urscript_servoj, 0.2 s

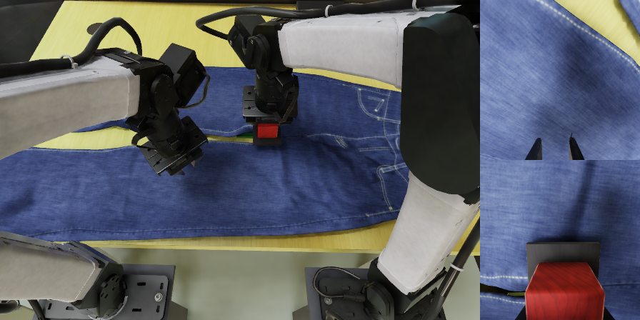R joints 32 107 78 -50 9 31, 340 -47 66, 23 -3 -97, 0 -100 3, 43. L joints -25 83 52 -53 4 -63, 225 112 69, 8 -10 -99, 61 -78 13, 21. Camera -55 3 558, 52 1 -86, 2 -100 0
servoj([0.5583, 1.8759, 1.3527, -0.8712, 0.1565, 0.5407]) # right
rq_move(137) # right
servoj([-0.4383, 1.4449, 0.9009, -0.9177, 0.0636, -1.1074]) # left
rq_move(197) # left

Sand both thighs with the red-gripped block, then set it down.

servoj([0.5270, 1.9243, 1.4338, -0.8690, 0.1475, 0.5097]) # right
rq_move(255) # right
servoj([-0.5269, 1.3085, 0.8427, -0.9058, 0.0667, -1.2359]) # left
rq_move(200) # left
